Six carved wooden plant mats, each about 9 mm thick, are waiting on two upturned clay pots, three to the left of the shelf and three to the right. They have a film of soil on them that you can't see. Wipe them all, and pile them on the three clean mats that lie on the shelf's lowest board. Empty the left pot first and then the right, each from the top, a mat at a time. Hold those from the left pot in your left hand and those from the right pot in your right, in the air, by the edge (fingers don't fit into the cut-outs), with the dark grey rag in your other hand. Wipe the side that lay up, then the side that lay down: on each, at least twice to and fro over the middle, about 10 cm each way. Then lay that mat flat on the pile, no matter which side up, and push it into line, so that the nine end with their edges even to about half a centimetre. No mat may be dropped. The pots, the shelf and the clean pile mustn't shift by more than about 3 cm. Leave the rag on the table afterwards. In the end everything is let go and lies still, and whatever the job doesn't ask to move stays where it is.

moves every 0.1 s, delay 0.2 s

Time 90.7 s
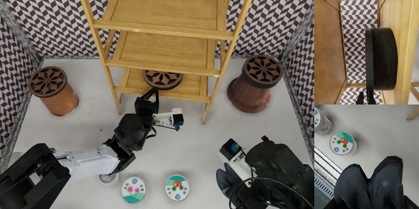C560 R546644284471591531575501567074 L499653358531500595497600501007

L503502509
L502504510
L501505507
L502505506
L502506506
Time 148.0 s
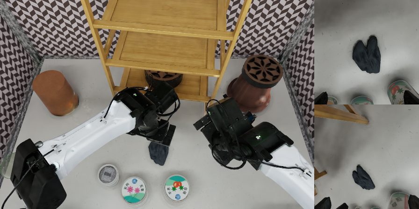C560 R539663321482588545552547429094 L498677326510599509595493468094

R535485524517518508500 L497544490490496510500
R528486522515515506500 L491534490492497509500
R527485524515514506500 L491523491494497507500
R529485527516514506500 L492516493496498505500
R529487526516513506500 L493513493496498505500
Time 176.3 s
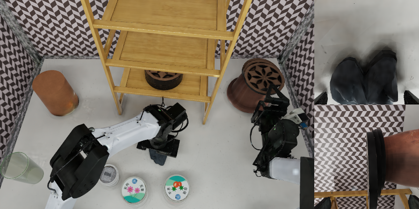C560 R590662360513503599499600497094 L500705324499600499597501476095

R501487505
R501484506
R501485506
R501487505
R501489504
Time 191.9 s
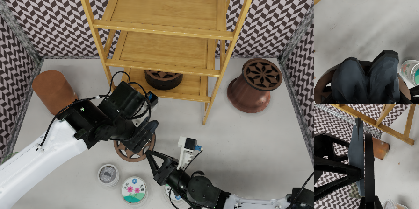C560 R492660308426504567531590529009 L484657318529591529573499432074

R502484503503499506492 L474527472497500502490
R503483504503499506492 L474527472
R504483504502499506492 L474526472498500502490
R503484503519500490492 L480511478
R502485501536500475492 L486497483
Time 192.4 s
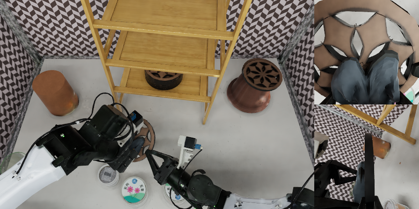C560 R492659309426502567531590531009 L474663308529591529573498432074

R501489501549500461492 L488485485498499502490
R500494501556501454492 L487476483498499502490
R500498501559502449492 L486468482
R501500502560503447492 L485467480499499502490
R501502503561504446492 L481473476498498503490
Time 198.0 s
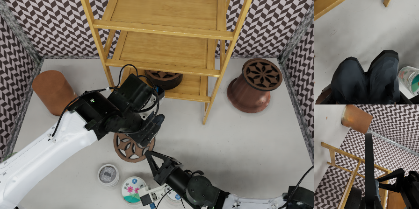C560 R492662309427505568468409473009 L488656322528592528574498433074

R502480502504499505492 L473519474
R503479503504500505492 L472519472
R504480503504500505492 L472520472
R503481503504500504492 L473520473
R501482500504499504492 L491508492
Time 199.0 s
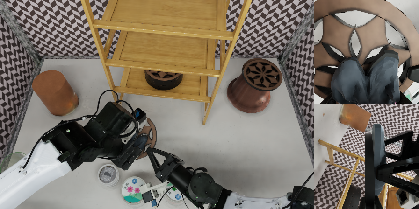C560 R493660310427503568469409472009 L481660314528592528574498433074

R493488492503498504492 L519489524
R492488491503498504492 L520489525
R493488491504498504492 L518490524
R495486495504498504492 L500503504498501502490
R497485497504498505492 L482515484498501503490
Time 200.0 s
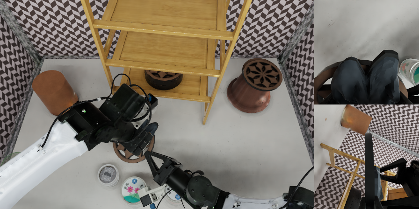C560 R492661308426505567469409472009 L483659316528592528574498433074

R503480503504500505492 L472520472
R503481502504500504492 L473519473
R505482503502502504492 L476501476
R507483504500505504492 L481482480500501502490
R508487505499507503492 L483474481
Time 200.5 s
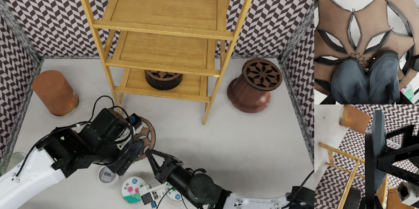C560 R493659309426503567471409472009 L475663307528592528574498433074

R511489508497511503492 L479468477500500502490
R514489511495514504492 L475467474
R515485511495516506492 L472469470500500504490
R516482512495517507492 L468476466499500504490
R517484513495518507492 L465483463499500504490
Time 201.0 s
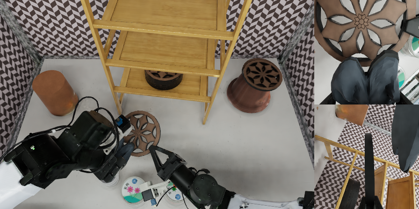C560 R496655311433501574473406477009 L469650301530590530574498433074

R518485513494518507492 L462489461498499504490
R521485514494520509492 L462491460498499504490
R523484514494521510492 L463494461498499504490
R519487511495518508492 L471497471498499504490
R521486511496519509492 L480500483498499504490
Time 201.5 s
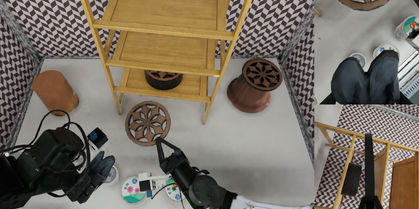C560 R502650316449499586480403487009 L458643288531590531574499432074

R523485512496521510492 L488502492498499504490
R524484513496522511492 L493503497499499504490
R523485513496521511492 L494502498499500503490
R520489510496518509492 L495502498
R512493509497515507492 L495502498
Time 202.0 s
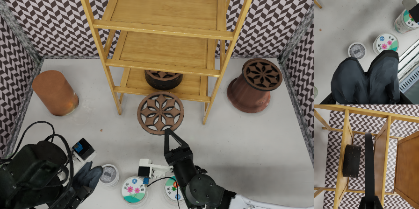C560 R508644320470497595491401494009 L454643284530590531574499433074

R506496509497512504492 L497501498
R501497509498510503492 L497501499
R499498508498509502492
R500498507498507501492
R499498505498506500492
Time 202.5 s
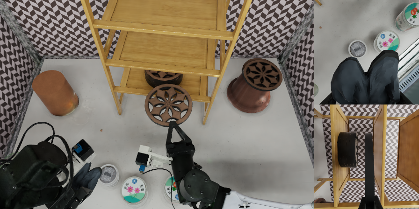C560 R510642323483497598498400497009 L453643283528591530574499433074

R498499504499504500492
R498501503499503498492
R499503502499502498492
hold
hold
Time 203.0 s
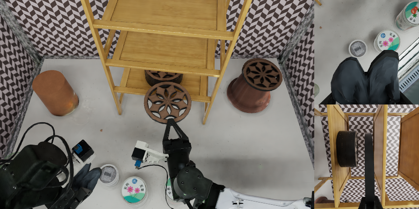C560 R509642325485497599500400497009 L453643283528591530574500432074

hold
hold
hold
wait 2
R500502500
hold
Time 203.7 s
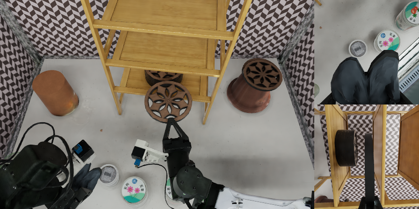C560 R509641325487497599500400497009 L453643283528591530573500432074

hold
hold
hold
hold
hold
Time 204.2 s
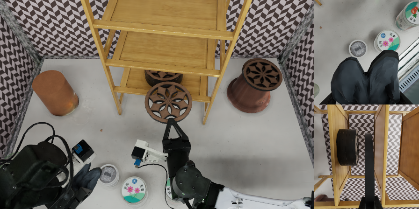C560 R509642325487498599499400498009 L453643283528591530574500432074

R499499510
R498500520500501500492
R497501532
R496503539
R494503541
R493502541500497500492
R491502540500497501492
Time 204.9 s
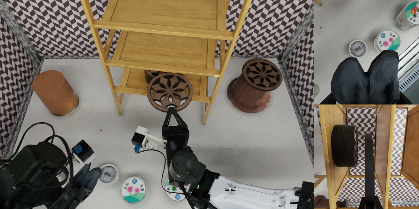C560 R510642339493498600498400498009 L453643283528591530574500432074

R491503540500497501492
R492504538500497501492
R493505533500496501492
R494505527500496502492
R494503516500496502492
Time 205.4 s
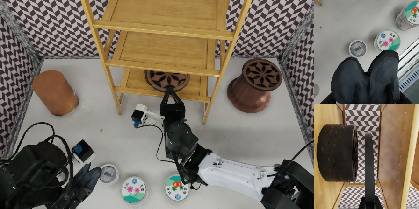C560 R509643354494499600498400498009 L453643283528591530574500432074

R495503513500497502492
R496502512500497502492
R497503513
R499503511
R498505508
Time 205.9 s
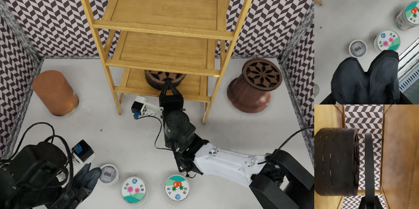C560 R508644360492499600499400499009 L453643283528591530574500432074

R495507505499498500492
R495507504
R496507504
R497507503499499500492
R497505502
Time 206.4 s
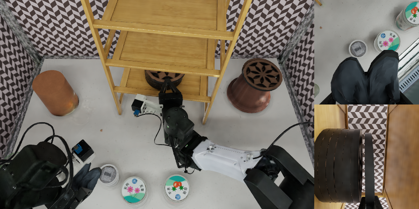C560 R507647362492500600498400500009 L453643283528591530574500432074

R498503502
R499501502
R499502502
R499502501
R499502501
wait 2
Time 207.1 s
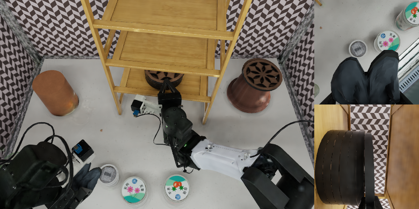C560 R507648362492501600498400501009 L453643283528591530574500432074

R499501501501499500540
R500501500500499500540
R500500500500499500534
R501500500500500500508
hold
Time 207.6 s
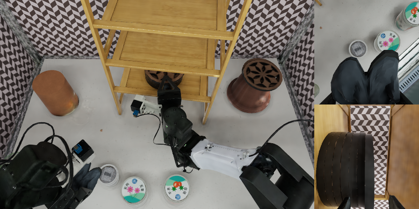C560 R506648363490501600499400501053 L453643283528591530574500432074

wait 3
R502497493
R503495487
R504495477
R505493469
R504484466502500501500
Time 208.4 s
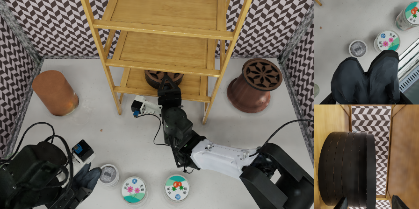C560 R507649360490502599498400502055 L453643283528591530574500432074

R505478469503501501500
R512472483505502501500
R518470496506503501500
R513480503504502500500
R506490504
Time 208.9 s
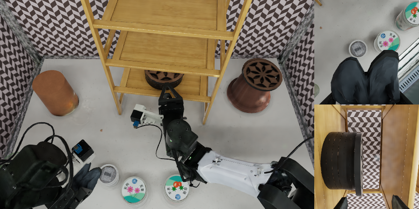C560 R508641353489497599500400497055 L453643283528591530574500432074

R499496504
R494497504
R494497503
R492500504
R492501504500500498500
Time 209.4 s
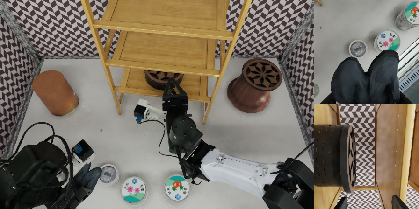C560 R509640354491496600500400496055 L453643283528591530574500432074

R493500504
R495499502
R498499501
R498500501
R498500501
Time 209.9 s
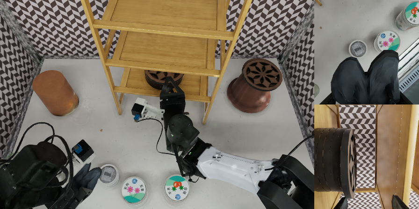C560 R508640356491496600500400496055 L453643283528591530574500432074

R498500500
hold
hold
hold
R499508501498499500460
R500515503497499500460
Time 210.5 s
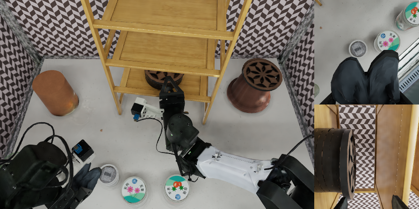C560 R508640356491496600499400496045 L453643283528591530574500432074

R501522504495500500473
R502526505495500500493
R501522506495499500500
R502518508496499500500
R501512510
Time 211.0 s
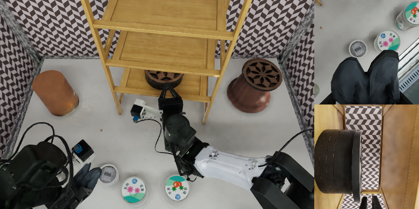C560 R507646357491499600498400499007 L453643283528591530574500432074

R500508511
R498505509
R498503508
R498504508
R499505509
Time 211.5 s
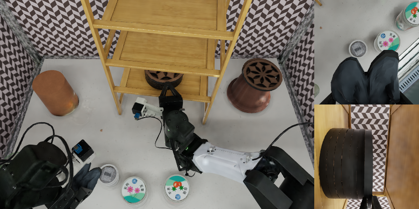C560 R507648361491500600498400500007 L453643283528591530574500432074

R500505509499500501500
R500505508
R500505505
R500503503
R500502502
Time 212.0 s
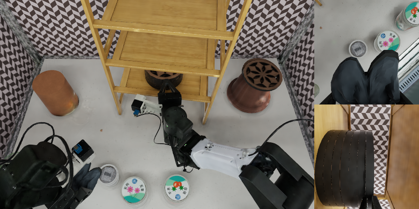C560 R507648363491500600497400500007 L453643283528591530574500432074

R500502502
R501502502
R501503501
R501503501
R501503500
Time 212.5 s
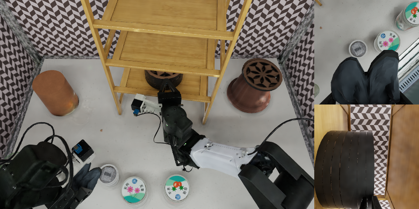C560 R507648364491500600498400500007 L453643283528591531574500432074

R500503500
R500503500
R500503500
hold
hold
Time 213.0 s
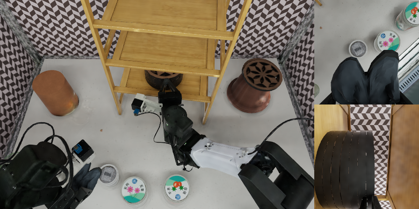C560 R507649364491501600499400501007 L453643283528591530574500432074

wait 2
R501499492
R502497485
R503490476
R503479468
R503466469503500502500
R504462473503501503500
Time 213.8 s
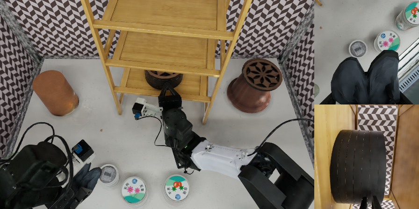C560 R507651360489504599496400503007 L453643283528591531574500432074

R506475483502502501500
R506488490
R505495494
R505496495
R505494494
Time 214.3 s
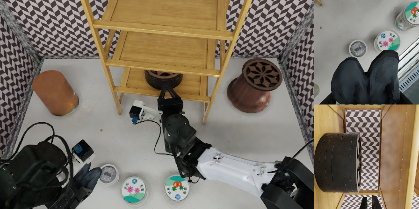C560 R506642354489501599499400501007 L453643283528591531574500432074

R504494494
R504493495
R502493496
R502495498
hold
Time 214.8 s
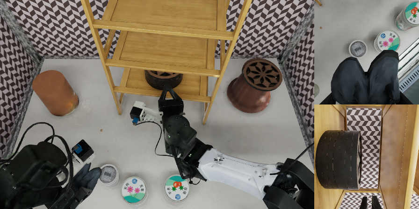C560 R507641353490501600498400501007 L453643283528591531574500432074

hold
hold
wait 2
R500500490499500503540
R501500480499500506540
R503500467499500511540
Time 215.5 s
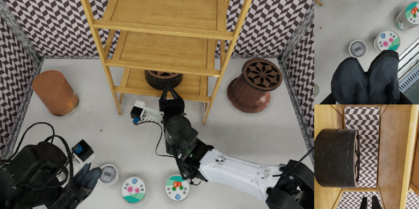C560 R508641353490501600498400501025 L453643283528591531574500432074

R506498461499501514540
R506498473499502512540
R506496488497502533520
R505498500495503553505
R504501502493502570500
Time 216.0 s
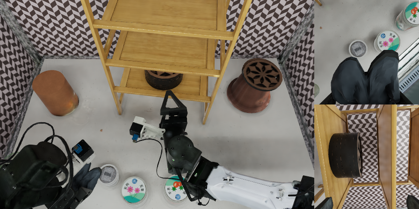C560 R508641340488501599511401502094 L453643283528591531574500432074

R503501502492501578500
R502501502492500583500
R501500502492500586500
R501500502491500587500
R501499502491500588500
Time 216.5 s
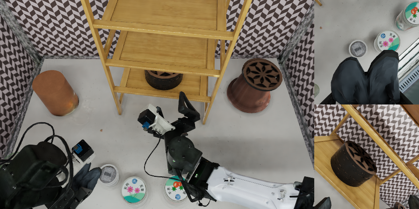C560 R508641340490501599582444509094 L453643283528591531574500432074

R501499502491500588500
R500499502492500587500
R514505500490503568500
R528511498488505549500
R530513497489505529500
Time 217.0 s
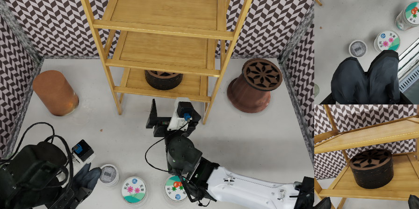C560 R508641340490501599591539509094 L453643283528591531574500432074

R534517498488506520500
R535525497486505515500
R533528497486505511500
R534528496485505511500
R534529496484505512500
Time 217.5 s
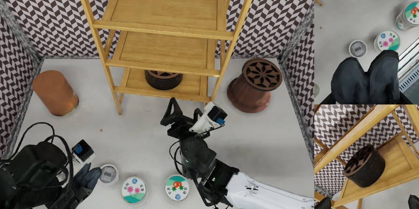C560 R524643337496511599573568495094 L453643283528591531574500432074

R531528496485505510500
R534529496486505511500
R535530496486506511500
R535529496486506510500
R536525498489506512500
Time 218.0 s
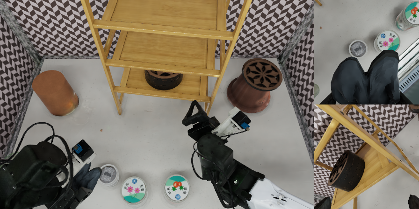C560 R537649335501523597562576481094 L453643283528591531574500432074

R537524499491505513500
R538525500492506513500
R537520503495505514500
R535516506499504514500
R535513508501504514500
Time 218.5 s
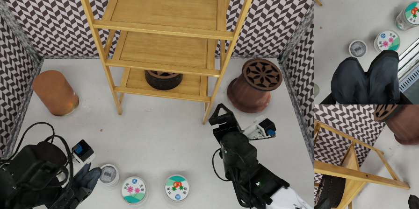C560 R556656335509531595544584468094 L453643283528591531574500432074

R533506513506503515500
R531498517512501515500
R523494517513500513500
R522491520516498513500
R523487524519498513500
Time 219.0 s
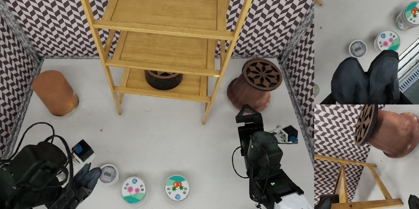C560 R573660338515529595529590468094 L453643283528591531574500432074

R520487521517498511500
R520484524519498512500
R520479527522497513500
R520482524520497511500
R515484529518497512500
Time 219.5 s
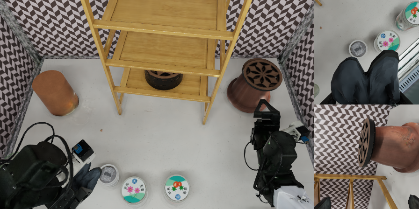C560 R584661346515516597515597481094 L453643283528591531574500432074

R508481533517496512500
R505482533514497511500
R504481532512498507500
R504482528510498504500
R503489522507498502500
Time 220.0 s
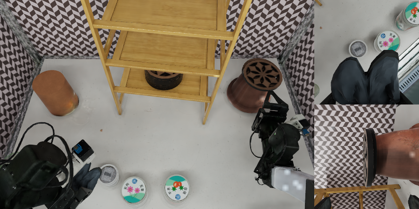C560 R589661357514506599501600494094 L453643283528591531574500432074

R504494519504499501500
R504496517503499501500
R504497518503499501500
R504498517
R504499515
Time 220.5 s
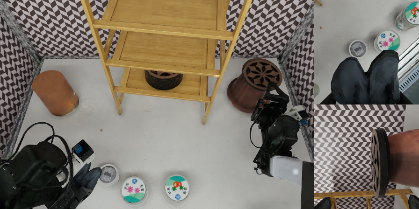C560 R590660362513504599500600496094 L453643283528591531574500432074

R504498514
R504498514
R504498514
R503498511
R503498508
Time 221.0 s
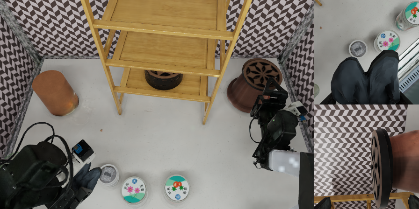C560 R590661366513504599499600496094 L453643283528591531574500432074

R503498506
R503498506
R503499506
R503499506
R502499505
R501498503
